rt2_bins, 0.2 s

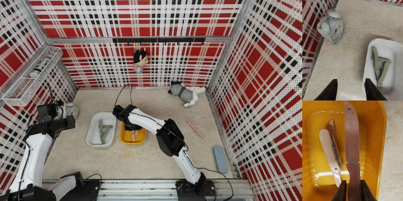R 325 20 94, 28 -14 -95, 3 -99 15, 21. L 288 379 225, 61 13 -78, 21 -98 0, 42. Camera -120 -73 902, 64 0 -77, 0 -100 0

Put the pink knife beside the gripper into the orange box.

0 128 128 119 128 129 128 232 128 128 128 128 128 128 137
